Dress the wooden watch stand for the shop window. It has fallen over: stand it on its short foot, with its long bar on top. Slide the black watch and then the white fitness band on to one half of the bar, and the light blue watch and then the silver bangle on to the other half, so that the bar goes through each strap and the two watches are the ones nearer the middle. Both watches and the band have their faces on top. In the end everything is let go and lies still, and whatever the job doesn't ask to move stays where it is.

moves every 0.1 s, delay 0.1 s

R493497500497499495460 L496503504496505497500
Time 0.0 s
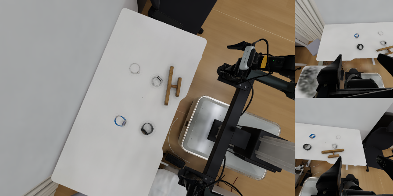C586 R589687305426561528529491595100 L535686164432569524535503594100

R485495500493497491460 L491506507491511494500
R467494499488495483464 L483511514483522490500
R452494498485495478483 L476514520479530488500
R437503496484495474494 L469517525475537489500
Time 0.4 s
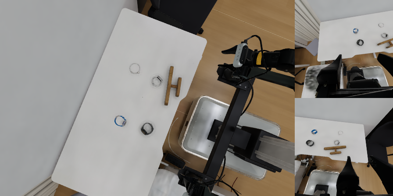C586 R583687305436575519524496597052 L532689167443578524549509587100

R428514493484495473500 L464519528474541490500
R429530489488496473500 L459520530474544494500
R433541487490497474500 L456521532475546496500
R442551482493498476500 L454525536477547498500
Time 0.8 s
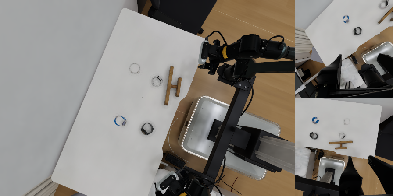C586 R561693302465594502519505598049 L522697175465592518584522550100

R449558481494498478500 L451529537478548500500
R459564478496498479500 L449535538479550502500
R465568478497498480500 L449539539479551503500
R475572477498499481500 L450543540480551505500
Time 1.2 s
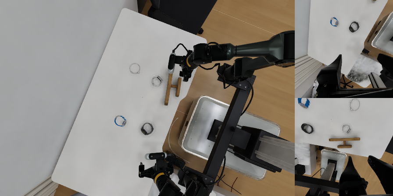C586 R546714296494600495517506598049 L507708186477597509597523494100

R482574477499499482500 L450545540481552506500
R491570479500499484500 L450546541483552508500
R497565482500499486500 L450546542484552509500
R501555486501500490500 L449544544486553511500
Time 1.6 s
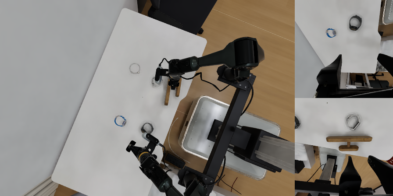C586 R541738289516599495516503599049 L492724198477597501576519438100

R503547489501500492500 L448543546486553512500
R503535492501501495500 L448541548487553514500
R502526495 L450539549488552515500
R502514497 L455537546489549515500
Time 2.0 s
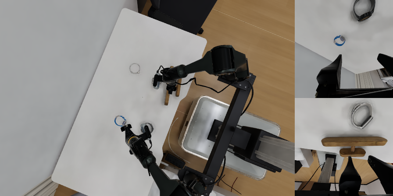C586 R543753286524597496515500599049 L475739212466594503527513405100

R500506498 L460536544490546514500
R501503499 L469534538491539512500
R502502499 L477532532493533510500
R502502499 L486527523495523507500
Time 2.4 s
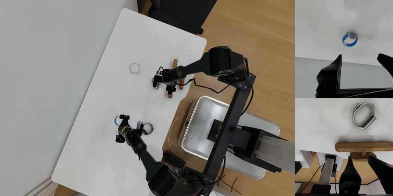C586 R542755285524597496515500599049 L462751224458590512479503402100

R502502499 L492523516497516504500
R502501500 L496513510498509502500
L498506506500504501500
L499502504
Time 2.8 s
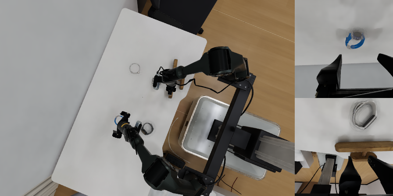C586 R542756285524597496516500599049 L460758228456589516463499407100

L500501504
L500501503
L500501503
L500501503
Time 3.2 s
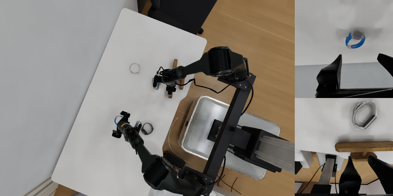C586 R542756285524597496516500599049 L459758229456588516462498407100

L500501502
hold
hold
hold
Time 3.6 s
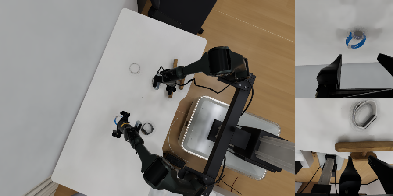C586 R543756285524597496516500599049 L459759229456588517462499408100

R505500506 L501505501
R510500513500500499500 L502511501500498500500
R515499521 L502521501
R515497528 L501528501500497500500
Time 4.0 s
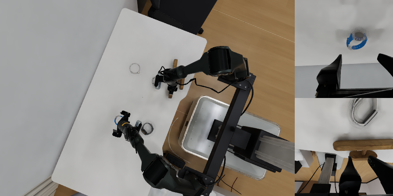C586 R546757287526596496517500599049 L460761229456588516463499407100

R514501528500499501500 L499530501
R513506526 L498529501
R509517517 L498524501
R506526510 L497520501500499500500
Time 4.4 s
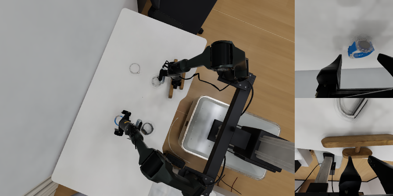C586 R552758294527596495518500598049 L460771230456588515464498407100

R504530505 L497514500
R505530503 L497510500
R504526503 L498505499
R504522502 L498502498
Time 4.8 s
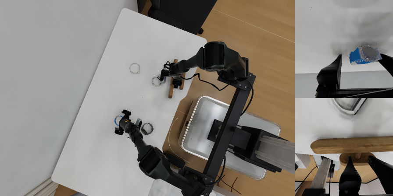C586 R554767296526596496517500599049 L459776230456588515465499406100

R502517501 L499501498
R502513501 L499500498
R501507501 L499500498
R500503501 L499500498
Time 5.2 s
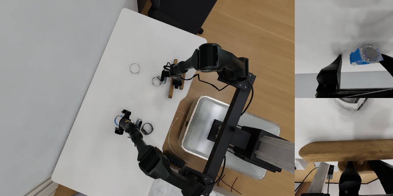C586 R555773296526597496517499599049 L459776231456588516465499406100

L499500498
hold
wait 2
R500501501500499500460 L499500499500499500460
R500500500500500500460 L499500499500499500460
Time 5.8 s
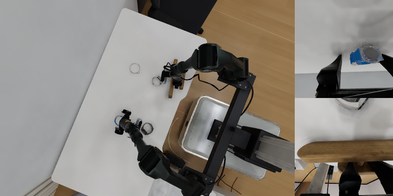C586 R555773296526597496516500599041 L459776231456588516465499406093

R500500500500500500467 L499500499500500501460
R500500500500500500483 L499500499500500501460
R500500500500500500483 L500500499500499500460
R500500500500500500483 L501501499499500500460
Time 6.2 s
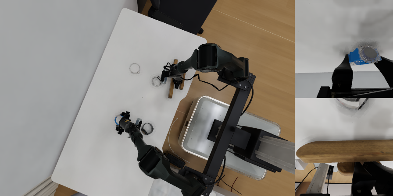C586 R555773296526597496516500599018 L459776231455588516465499406065

L501501499499500500460
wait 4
R500491500
R499481500
R489469496500499505490
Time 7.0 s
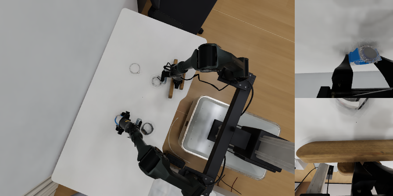C586 R555773296526597496516500599018 L459776231455588516465499406065

R480459492500498510490
R462464483500496520490
R450472475499494527490
R442480469498493531490
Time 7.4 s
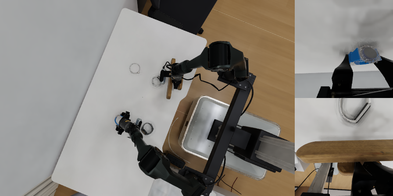C586 R548763293514599496513502599018 L459776230455588515465499406065

R437481465498493534490
R438480462497492535490
R439478458497492536490
R443476455496492536490
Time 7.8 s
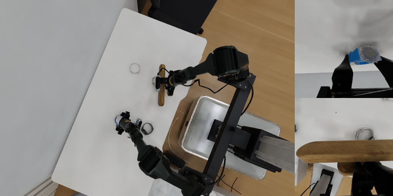C586 R532760283481598494503507600018 L459776230455588515465499406065

R445474453496492536490
R451474450495492536490
R458476449495492535490
R468480451496493533490
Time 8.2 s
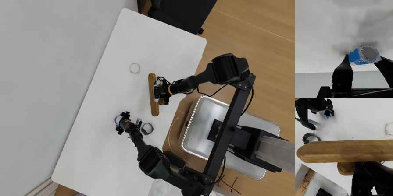C586 R517756268449585487490509599018 L459776230455588515465499406065

R474482452496493532490
R484490456498492530490
R492496459499492528490
R498505467500493524490
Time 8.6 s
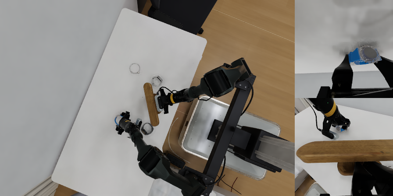C586 R513756254428567480478506597018 L459776230455588515465498406065

R501511474500494520490
R498512483499496514490
R494511487498498511490
R489506489497499509490
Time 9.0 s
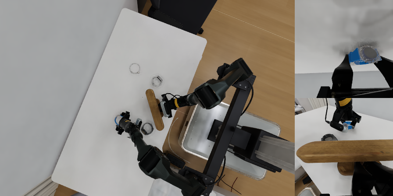C586 R516766248422558476471500596018 L459776230455588515465498406065

R488503490496500509490
R488498490496500508490
R491498491497499506490
R494498493498499504490
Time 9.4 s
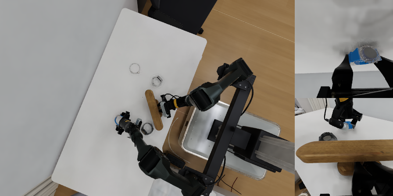C586 R515770248419553476471499596018 L459776230455588515465498406065

R496497494498499503490
R496497495
R496497495
R497497494
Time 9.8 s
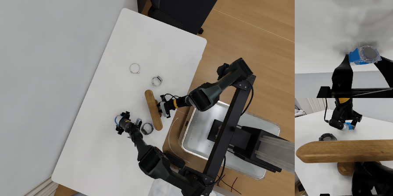C586 R514770247418551476472500596018 L459776230455588515465498406065

R497497494
R497497495
R498498496
R499498497
R499498497
